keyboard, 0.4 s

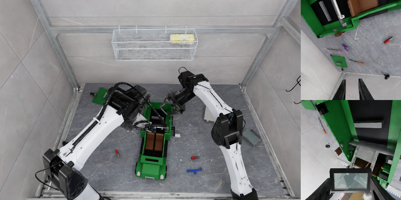R 77 738 532, -71 68 -17, 68 61 -40, 63. L -92 646 418, -11 90 42, -43 34 -84, 22. Camera 899, 0 78 63, 100 0 0

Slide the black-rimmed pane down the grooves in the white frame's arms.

R> a42 f3 s25 k8 q1 j5 x41 L> d15 f4 s4 i1 e8 j7 x1
